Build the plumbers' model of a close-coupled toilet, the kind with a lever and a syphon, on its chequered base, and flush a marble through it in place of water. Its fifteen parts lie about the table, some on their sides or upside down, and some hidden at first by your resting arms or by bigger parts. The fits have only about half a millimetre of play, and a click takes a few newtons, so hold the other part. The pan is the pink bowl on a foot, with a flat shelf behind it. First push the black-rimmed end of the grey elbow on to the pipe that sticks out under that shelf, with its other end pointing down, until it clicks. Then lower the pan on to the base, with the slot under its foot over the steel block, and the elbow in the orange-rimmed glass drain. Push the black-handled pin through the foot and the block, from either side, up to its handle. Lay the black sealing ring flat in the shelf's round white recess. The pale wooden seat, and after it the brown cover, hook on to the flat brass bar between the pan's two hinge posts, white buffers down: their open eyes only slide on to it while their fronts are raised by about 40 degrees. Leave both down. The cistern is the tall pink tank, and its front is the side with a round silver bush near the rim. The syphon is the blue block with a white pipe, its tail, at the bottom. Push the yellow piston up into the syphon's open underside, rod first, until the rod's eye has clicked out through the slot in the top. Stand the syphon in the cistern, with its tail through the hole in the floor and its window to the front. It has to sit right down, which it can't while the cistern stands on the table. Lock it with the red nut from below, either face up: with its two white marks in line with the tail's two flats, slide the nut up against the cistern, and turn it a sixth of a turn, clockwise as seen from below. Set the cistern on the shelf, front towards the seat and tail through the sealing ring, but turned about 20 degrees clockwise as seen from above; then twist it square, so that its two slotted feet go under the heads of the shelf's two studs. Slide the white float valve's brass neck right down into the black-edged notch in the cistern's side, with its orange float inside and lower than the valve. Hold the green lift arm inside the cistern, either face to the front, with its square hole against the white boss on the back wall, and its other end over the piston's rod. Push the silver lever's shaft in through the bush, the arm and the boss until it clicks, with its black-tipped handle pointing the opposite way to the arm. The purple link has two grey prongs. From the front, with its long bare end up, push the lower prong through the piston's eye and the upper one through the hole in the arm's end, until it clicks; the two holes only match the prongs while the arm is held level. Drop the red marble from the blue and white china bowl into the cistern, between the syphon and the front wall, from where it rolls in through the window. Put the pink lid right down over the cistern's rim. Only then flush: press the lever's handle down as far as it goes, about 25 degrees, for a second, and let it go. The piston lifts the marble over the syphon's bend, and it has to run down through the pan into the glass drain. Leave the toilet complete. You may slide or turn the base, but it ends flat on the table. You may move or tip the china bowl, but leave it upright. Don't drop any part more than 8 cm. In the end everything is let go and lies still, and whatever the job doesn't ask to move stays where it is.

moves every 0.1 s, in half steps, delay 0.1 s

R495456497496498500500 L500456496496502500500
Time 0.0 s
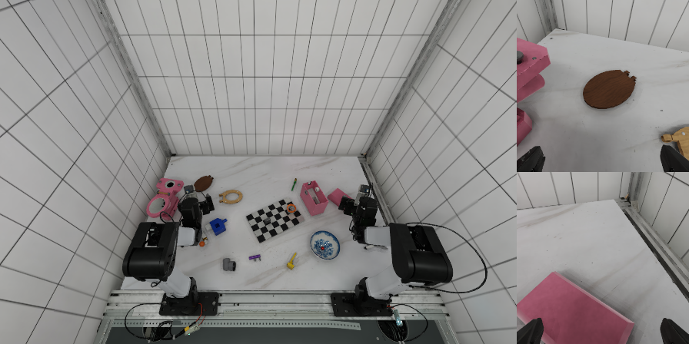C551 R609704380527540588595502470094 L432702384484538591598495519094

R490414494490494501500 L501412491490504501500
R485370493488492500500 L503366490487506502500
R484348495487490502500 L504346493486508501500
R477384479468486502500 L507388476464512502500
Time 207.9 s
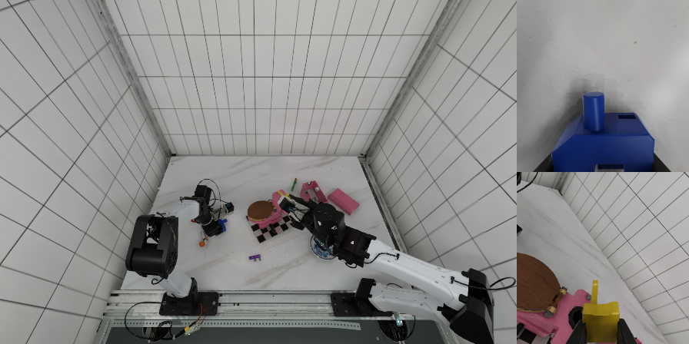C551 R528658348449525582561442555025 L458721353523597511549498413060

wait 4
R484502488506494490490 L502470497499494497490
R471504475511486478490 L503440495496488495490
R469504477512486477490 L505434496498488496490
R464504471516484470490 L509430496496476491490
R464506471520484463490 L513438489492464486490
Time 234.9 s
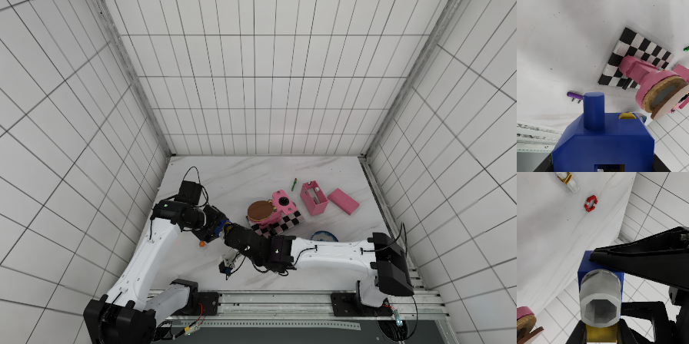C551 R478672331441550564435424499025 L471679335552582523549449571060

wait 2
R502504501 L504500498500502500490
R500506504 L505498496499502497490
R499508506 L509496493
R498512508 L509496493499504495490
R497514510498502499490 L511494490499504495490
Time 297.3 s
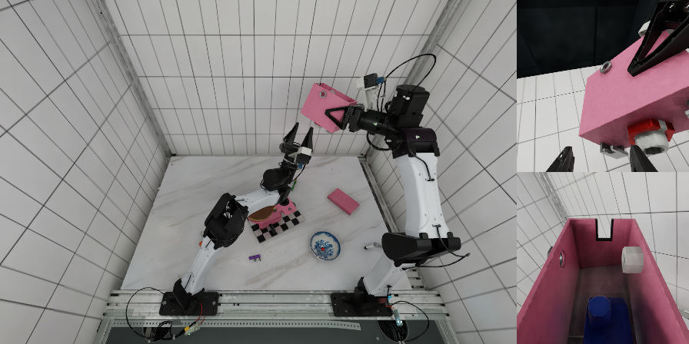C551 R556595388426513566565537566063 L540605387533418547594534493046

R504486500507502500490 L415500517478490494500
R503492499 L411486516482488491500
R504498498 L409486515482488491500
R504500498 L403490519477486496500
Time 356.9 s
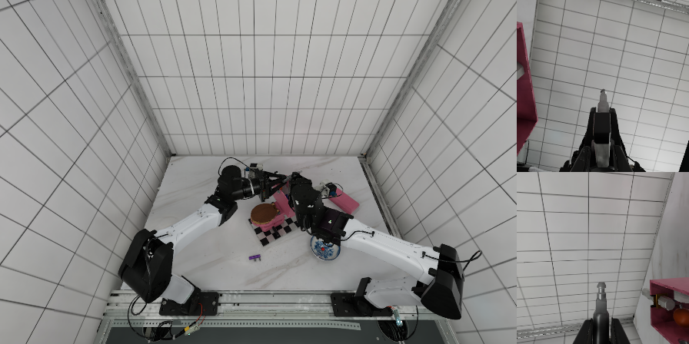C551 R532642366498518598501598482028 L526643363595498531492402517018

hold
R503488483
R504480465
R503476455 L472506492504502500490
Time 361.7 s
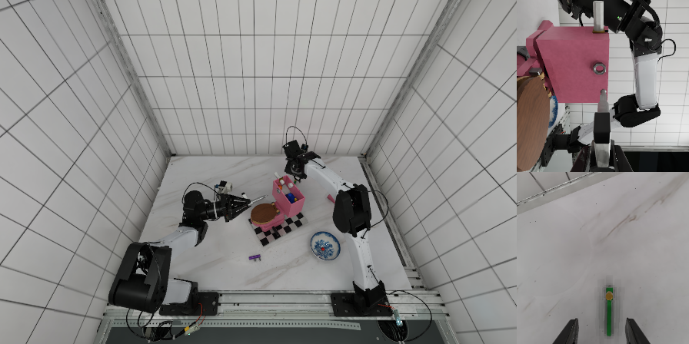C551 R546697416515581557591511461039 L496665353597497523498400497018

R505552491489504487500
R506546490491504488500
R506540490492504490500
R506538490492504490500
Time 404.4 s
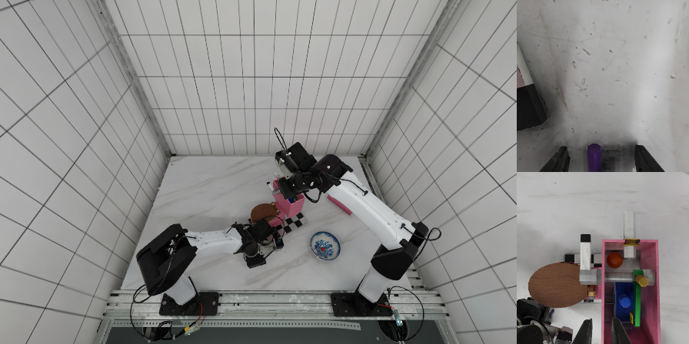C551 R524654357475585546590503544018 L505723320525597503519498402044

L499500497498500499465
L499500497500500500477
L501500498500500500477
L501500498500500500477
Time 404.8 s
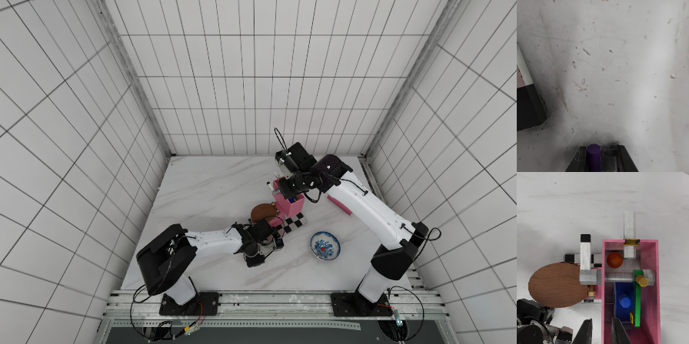C551 R524654357475585546590503544018 L505723320525597503519498402024

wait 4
R497496489512494500509 L496470502498494499490
R496490476523488497509 L492440505498490496490
R496490472527486498505 L492430505496488495490
R496478472536484498500 L497410512497478486490
R494476475543484498500 L491406518494464483490
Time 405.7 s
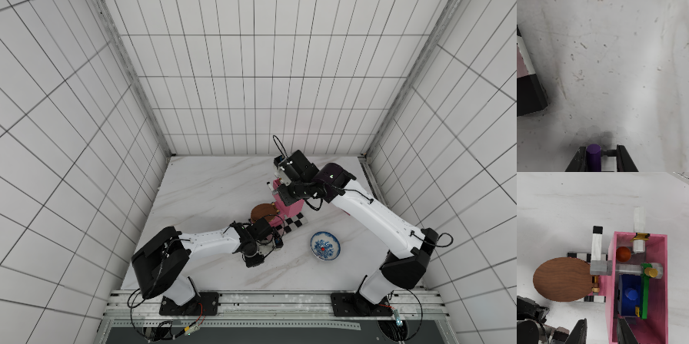C551 R523653352472582551587499549026 L504718319525597502521496402024

R493480473548482494500 L483406517491454480490
R490478471551480493500 L482406515487452478490
R491474476552482494500 L482404515487450478490
R491474476554482495500 L483406513486450477490
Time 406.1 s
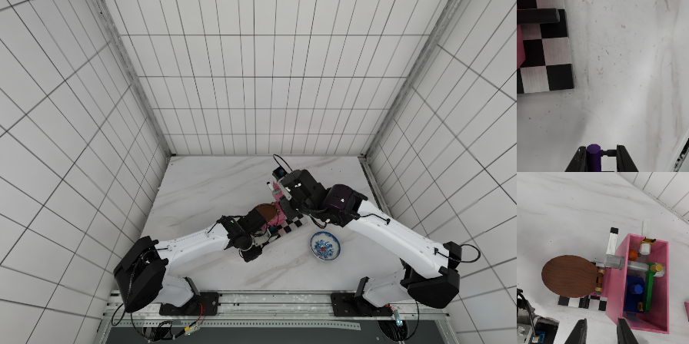C551 R522651344467570563581487557026 L502706322533594504540490409024

R491472476555482493500 L483404513486450477490
R491472476555482493500 L483404513487448476490
R489468475556484496500 L483404513487448476490
R491470476556484496500 L481404512488448477490
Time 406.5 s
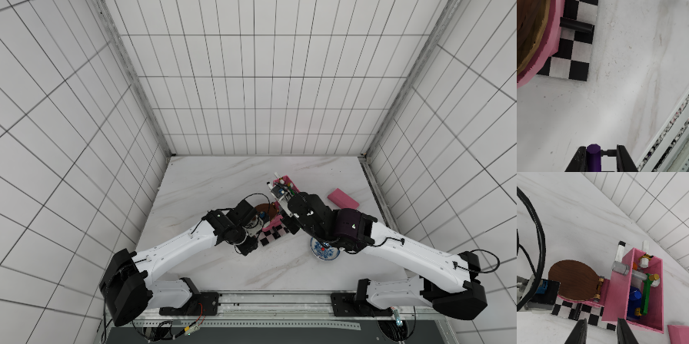C551 R521649336459554574572470562026 L500694324541591507559479422024

R490468473556484496500 L480404514488448477490
R491468472556484496500 L478402513488448477490
R492472486540492499500 L477402514487448476490
R496478500526498499500 L478404513487448476490
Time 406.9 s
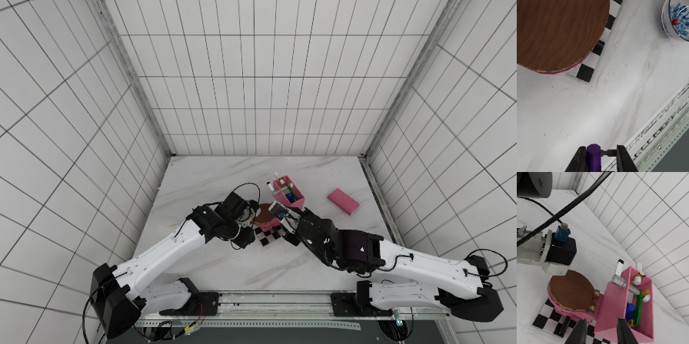C551 R520647330451536579564453561026 L497682326548587513574468440024

R498484511514504499500 L477404512487448476490
R499496509508502498500 L477404512488448477490
R500504507505502499500 L477404512488448477490
R500506504 L477406512488448477490
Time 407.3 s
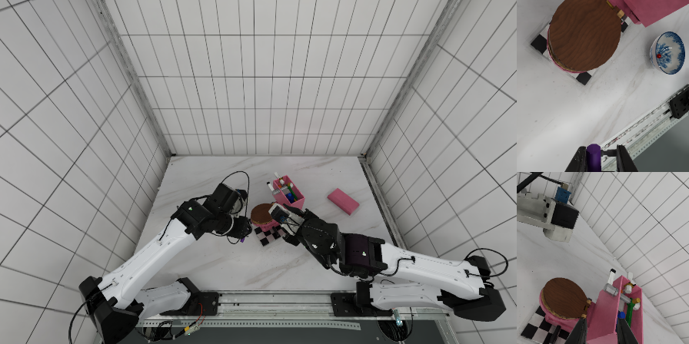C551 R520644330450529581564449558026 L495670328553583520582457462024

R500508504 L482412515484450476490
R501506503 L485416517480452474490
L497424521475454476490
L507436523469458477490
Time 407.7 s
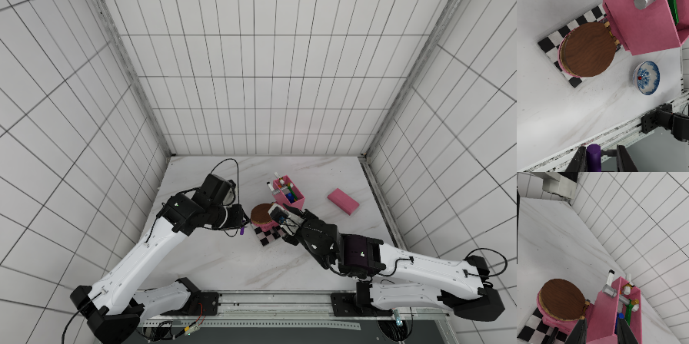C551 R519644331450528582564448557026 L493657331557578526582445486024

L521450527462464477490
L529458529460468478490
L538468530457474479490
L545474529455480478490
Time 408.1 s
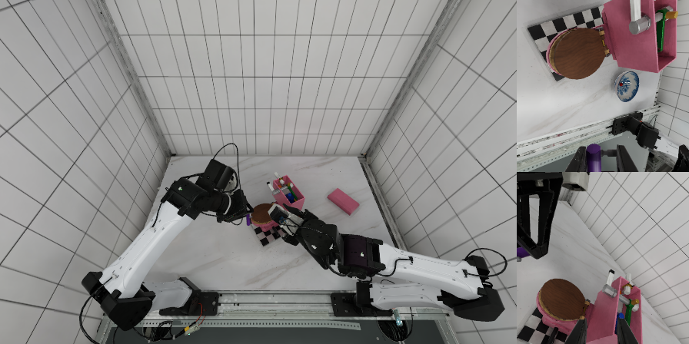C551 R520644331451528582564448556026 L497652336560577521577438511024

L550480530452486478490
L554484530452490478490
L554484527455492478490
L546486521461494479490
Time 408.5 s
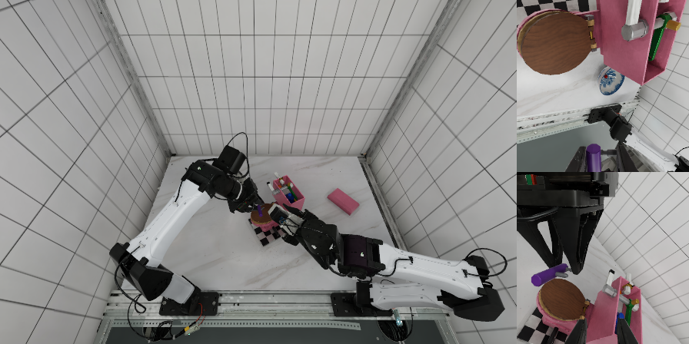C551 R520644331451528582564448556026 L506653342565576506571437532024

L536482517467494480490
L520478510479496485490
L517476510482496487490
L513478510486496489490
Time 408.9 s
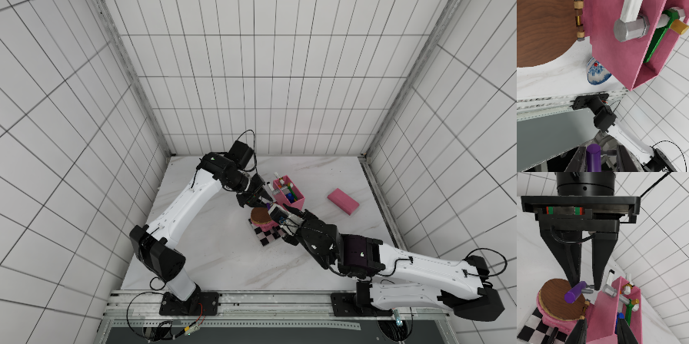C551 R520644331451528582564448556026 L513654344570571495566439544024

L513480513486496489490
L513484513486496492490
L511486513486496492490
L511484513488496493490
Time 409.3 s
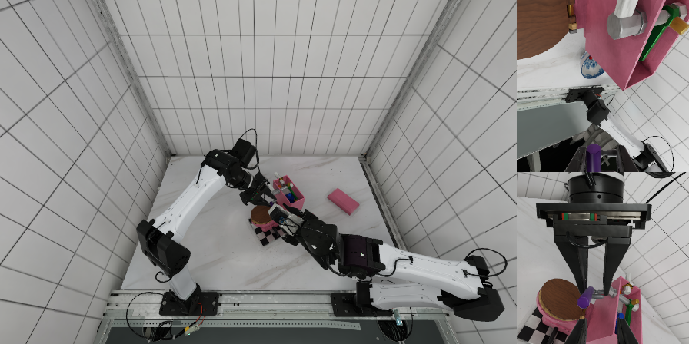C551 R520644331451528582564448556026 L516654346572568490563440549024

L512484512488498493490
L505482510492498493490
L500484507494498494490
L495484504
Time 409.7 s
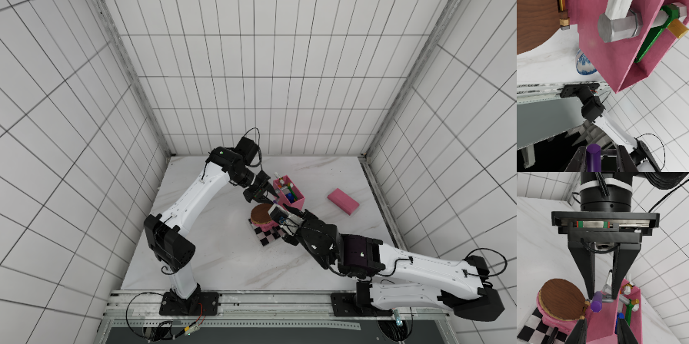C551 R520644331451528582564448556026 L518654347574566487562441552024

L495484504
L494486506
L493486508
L494488506
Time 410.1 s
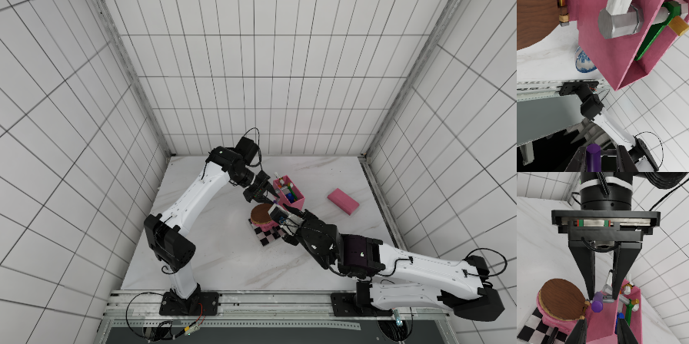C551 R520644331451528582564448556026 L518653347575565486561441553024

L496492502
hold
hold
hold
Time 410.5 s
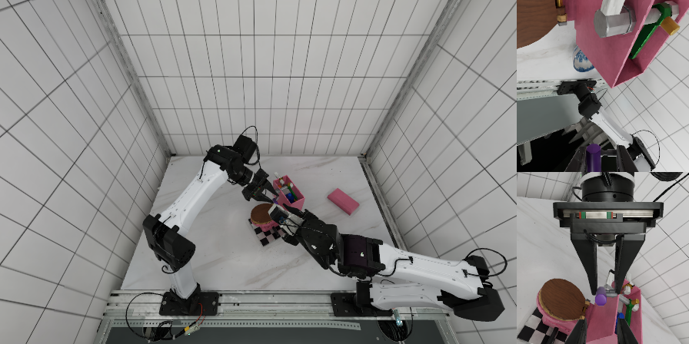C551 R520644331451528582564448556026 L517652347575565487560441554024

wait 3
R495506513498500499500
R491510523497500498500
R486512527
R483508525497500498500
R480500518
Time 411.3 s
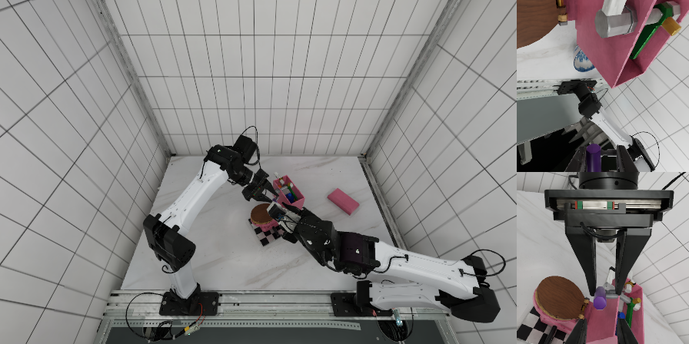C551 R519647333453531582564448557026 L517652347575565487560441554024

R480492518
R483484517501498505500
R483478517502496508500
R481476516505496508500
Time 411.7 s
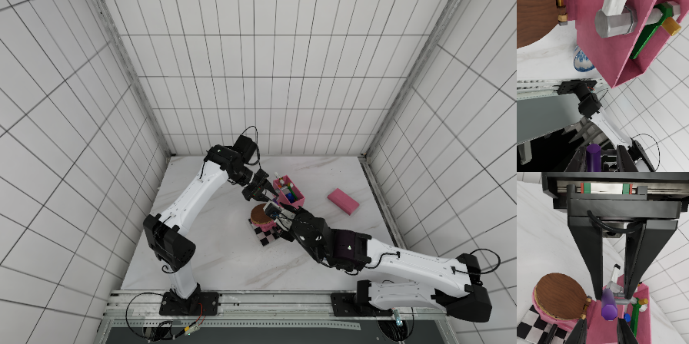C551 R518651336454535582563447558026 L517652347575565487560441554024

R481474516505496508500
R482472510505496508500
R486472508505496508500
R488470504505498508500
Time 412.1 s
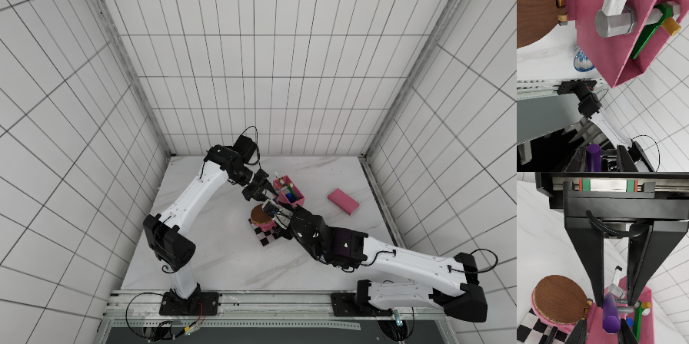C551 R517652337453535581562448558026 L517652347575565487560441554024

R490468505505498508500
R491470507505498508500
R490468505505498508500
R492472505506498506500
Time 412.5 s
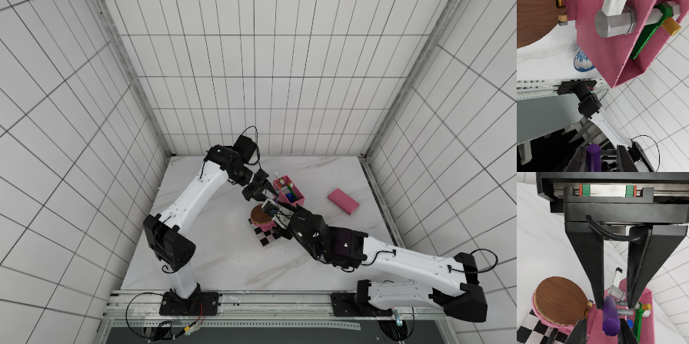C551 R516651337453534581563448558026 L517652347575565487560441554024

R493480503504498505500
R496492502
hold
hold
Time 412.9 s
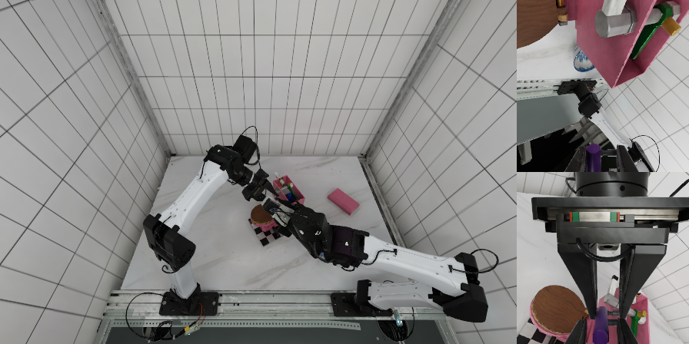C551 R515648338451531581564449558026 L517652347575565487560441554024

hold
hold
R500500500500502500474
R500500500500502500474
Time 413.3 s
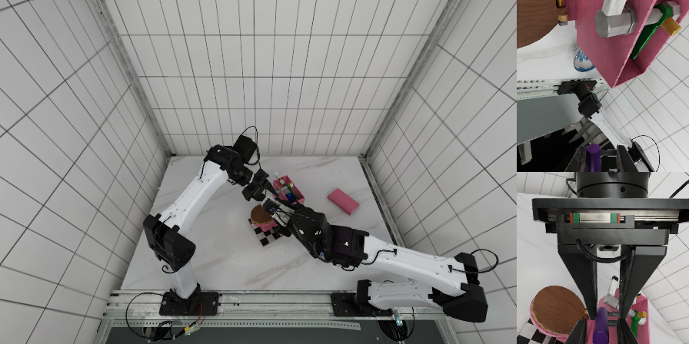C551 R515648338451531581563449558018 L517652347575565487560441554024

R500500500500500500490
R501502498500500500492
R501502498500500500492
R503502499500500500492
R501500498
R501502498
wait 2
L500500500502500501516
L500500500500500500516
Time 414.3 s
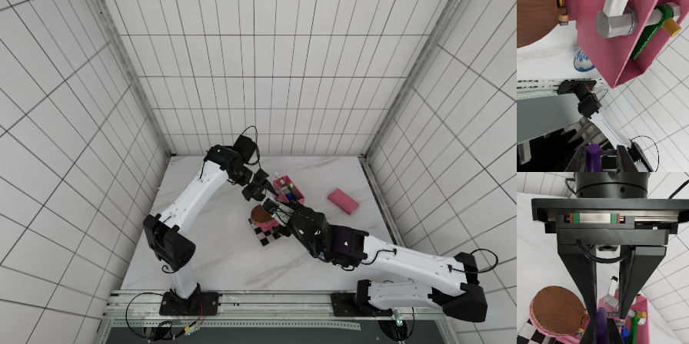C551 R515648338451531581563449558010 L517652347575565487560442555024

L500500500500500500514
hold
L487486502
L476470502
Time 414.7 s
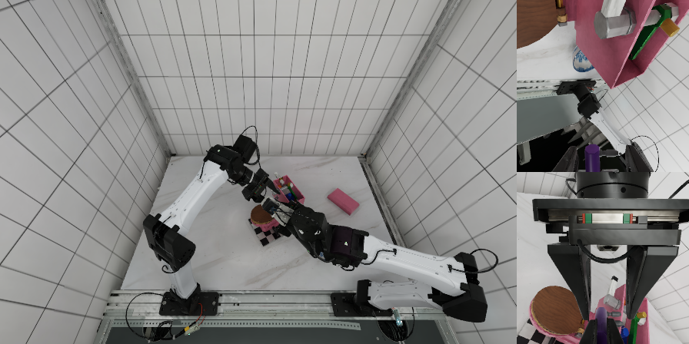C551 R515648338451531581563449558010 L517652347575564487560441554038

R508476507493506500492 L465458504
R514448511483510501492 L459460499495502504500
R521456520470516503492 L466490494502502497500
R529488529458520503491 L474518489510502487500
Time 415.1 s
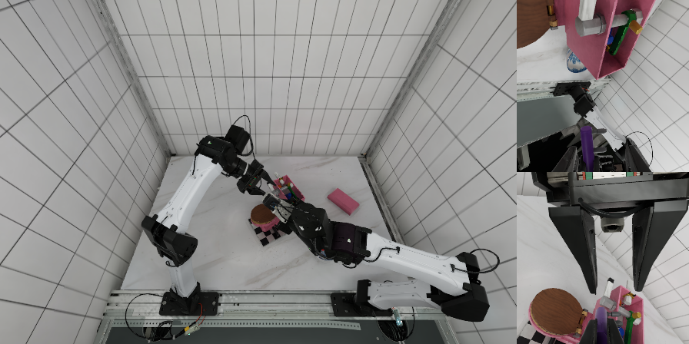C551 R516641339452532582566452557010 L513643351577564492558437552038

R535540528449520495491 L479536488520502479500
R532566524442520491491 L487516499537500469500
R531562519440518495491 L496496511549500462500
R533552515440520499491 L499494521552500459500
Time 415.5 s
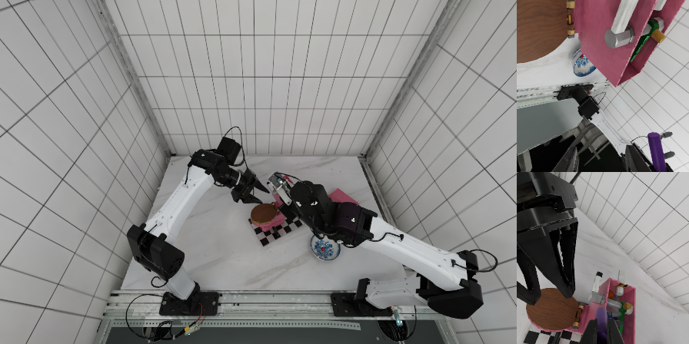C551 R520640345461546579575466557010 L509651348580559496553431549038

R536548514442520500491 L504500528552500459500
R535548512442520500491 L507508532551500461500
R533550511440520499491 L512510535551500461500
R534550509439520501491 L514506539552500459500
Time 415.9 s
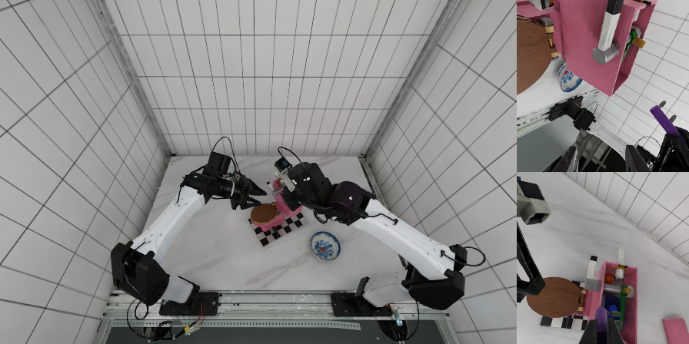C551 R524642351468563571582482554010 L508656350589546508541415534038

R534548509439520501491 L516506543552500459500
R536548505439520501491 L518504544554498457500
R526556495450514498491 L521500543552500459500
R519562484460508497491 L520494537550500463500
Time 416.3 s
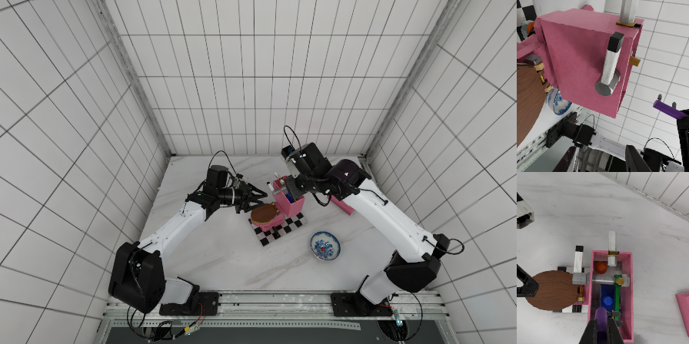C551 R529645357473577558589497546010 L510663355594529516526405517038

R513564478470504496491 L519490535545500468500
R509552482477502496491 L513486522533500476500
R508536486484502495491 L510486515528500480500
R506520490489500498491 L507490511525500482500
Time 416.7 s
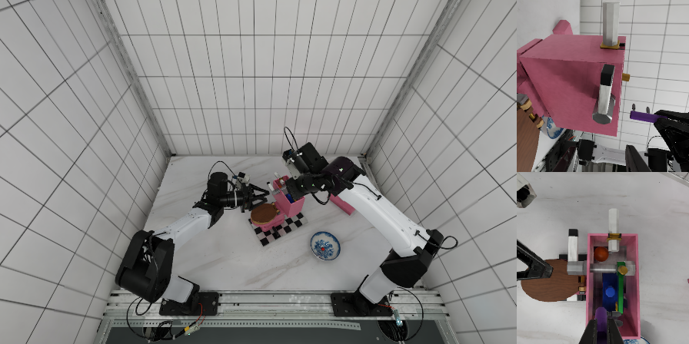C551 R530651356474583549590502544010 L512665361597514521514401501038

R508518491490500497491 L507500509519500484500
R508518491490500497491 L506510506515500486500
R507514492490500497491 L504508505514500488500
R507514492493500496491 L505506503514502488500
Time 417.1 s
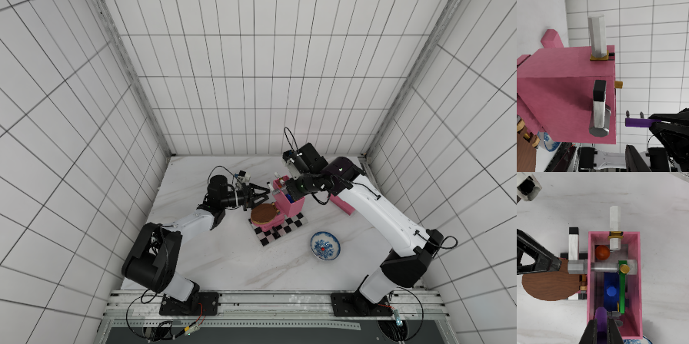C551 R530652355474584548590503544010 L513665363597506522508401492038

R507512492493500496491 L505504503514500488500
R503510495495500497491 L503504499510500492500
R502508497 L501502494506500494500
R500506500 L500498493505500496500
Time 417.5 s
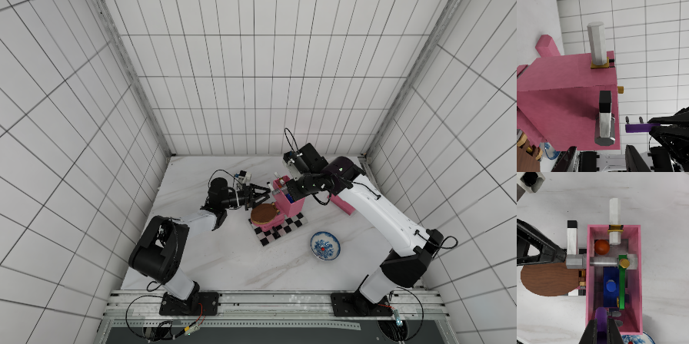C551 R531652354475585546590503544010 L514666365598501522504401487038

R499504502 L500502493
R499504502 L500504493
L500506493
L500506493
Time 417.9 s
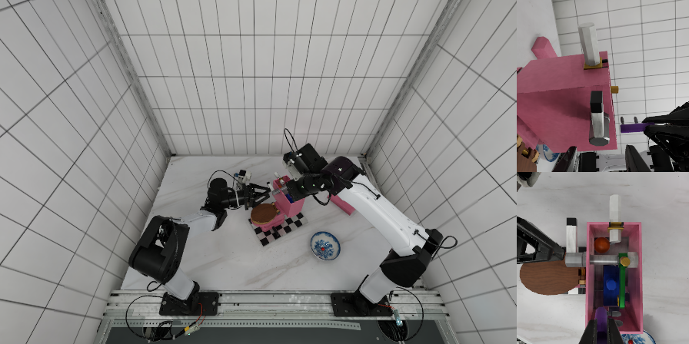C551 R531653354475586545590503544010 L514665364598500522503401485038

L499504497
hold
hold
hold
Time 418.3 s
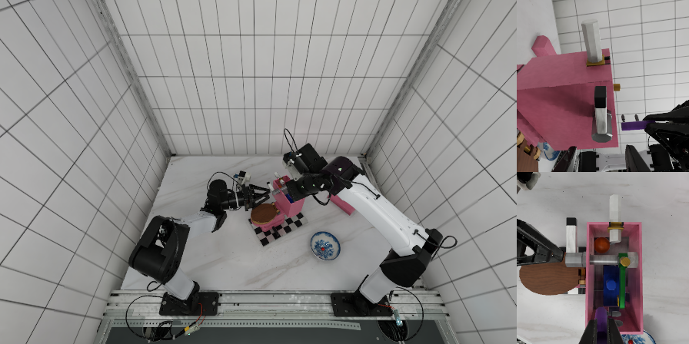C551 R531653354475586545590503544010 L513666364597499522502401485038

hold
hold
R499512502 L506502501
R499526502 L512502503
R500534504501500498491 L519502504
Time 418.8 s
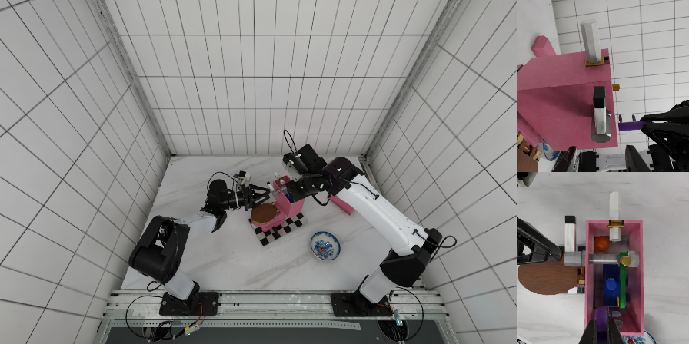C551 R531655354476587544590503544010 L514666364598499522502401485038

R497520505 L520500505
R496498507509500505491 L516494508
R496492507510500506491 L514488511
R499486506510500506491 L513486513504498498500
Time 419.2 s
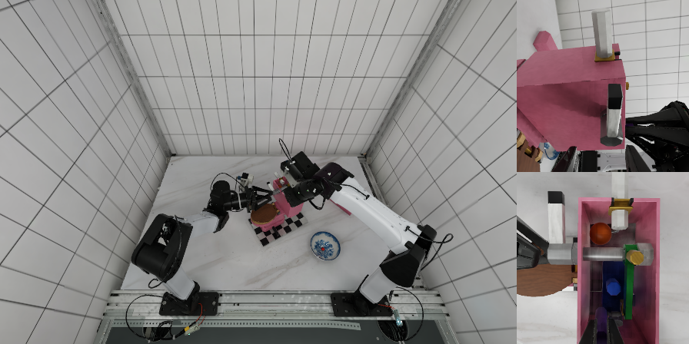C551 R531663354479589541590501544010 L516668363598500521503401487038

R501490503510500506491 L515484514
R501486503510500506491 L513482513505498496500
R502486501510500506491 L518480513505498496500
R501492503509500505491 L521480512505498496500
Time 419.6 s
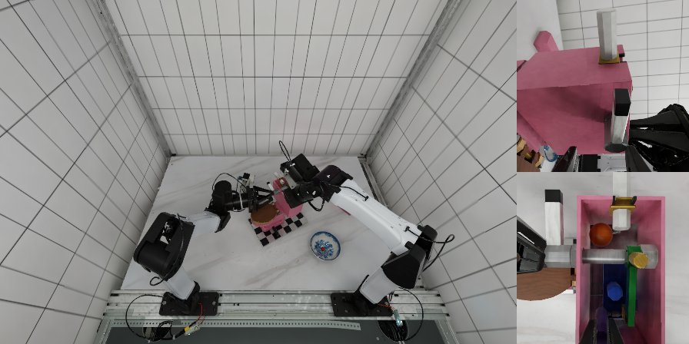C551 R530665354478588542590502544010 L517669363598500521503401488038

R502492501507500504491 L519478511505498496500
R501492503505500503491 L513480513505498496500
R501492503 L507478511507498497500
R502492501 L506480513507498497500
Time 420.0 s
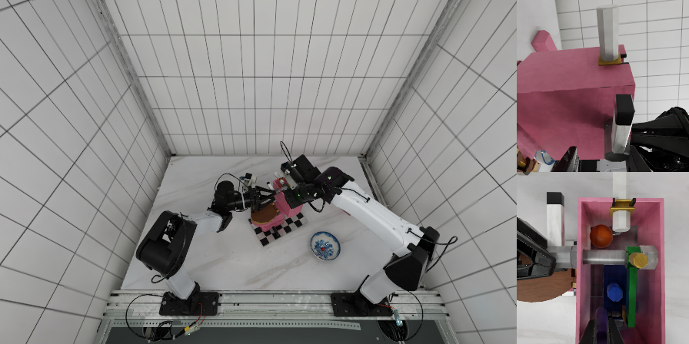C551 R530665354477587543590502544010 L519669364598500521502401489039

R502492501 L505478510507498497500
R502492501 L505478510507498497500
R502492501 L505482508
R503492499 L502490504
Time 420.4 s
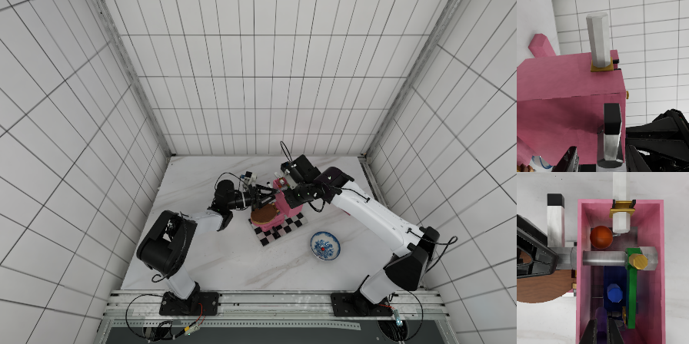C551 R530665355477587543590502543010 L519667365598499522502401487039

R503492499
R503492499
R503492499
R503494499
R503494499
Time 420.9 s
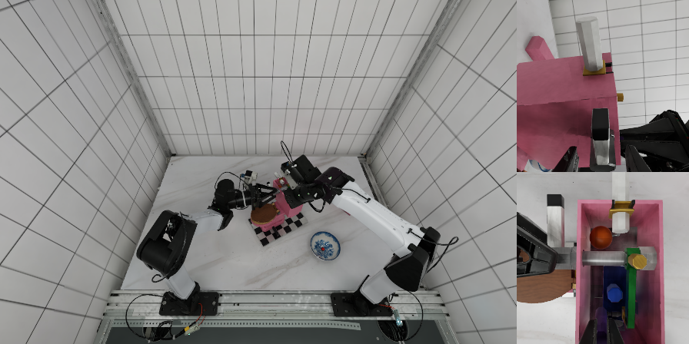C551 R530665355477587544590502543010 L520666365597498522501401486039

R502496501
hold
hold
hold
L500500500500500500462
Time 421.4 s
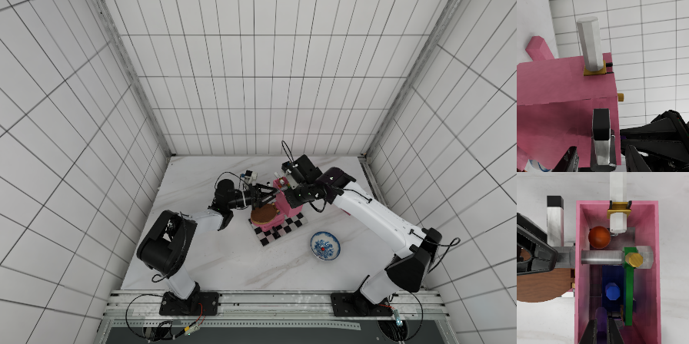C551 R531664355477587544590502543010 L520666365597498522501401486039

L500500500500500500462
L500500500500500500483
L500500500500500500484
L501500498500500500484
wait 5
L497500501
L495498504
L495498504490498497490
L495498504482500491490
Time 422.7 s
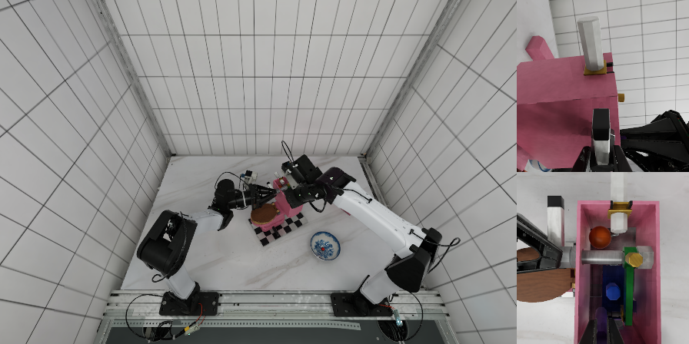C551 R531664355477587544590502543010 L520666365597498522501401486018

L497498501475500487490
L498498499472500485490
L498500499479500488490
L498500496487500490490
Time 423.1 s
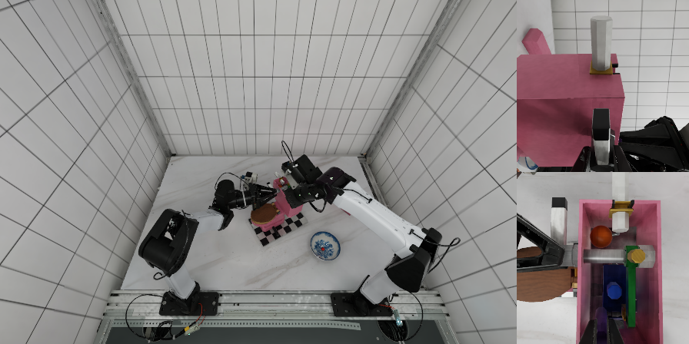C551 R531664355477586544590502543010 L520666366597496523496400498018

L497500498494500494490
L497500498
L497500498
L497500498
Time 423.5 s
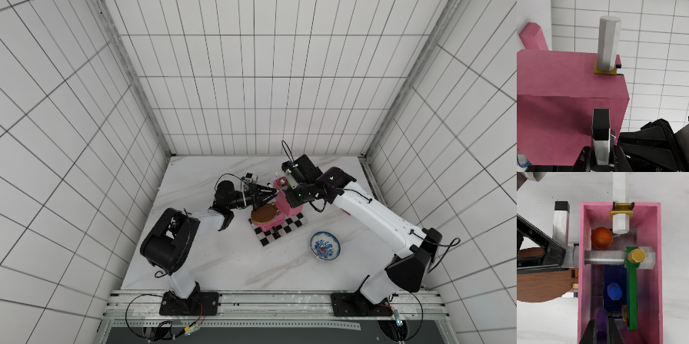C551 R531664355476586545590502543010 L520666366597495523494400502018

L497500498
hold
hold
hold
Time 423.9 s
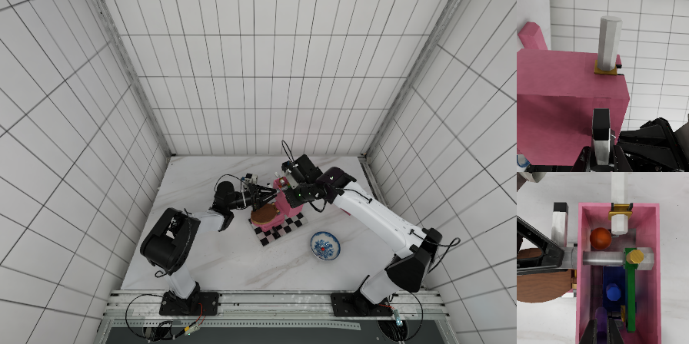C551 R531664355476586545590502543010 L520666365597494523493400502018

hold
R498502499 L496500502
R498502496501498498491 L492500505500498500490
R499502497 L493500503502498501490
R502502501501500498491 L496500502503498502490
L496500502
R502502501 L496500502
R504502500 L496500502
R506502501 L496500502
R506502501
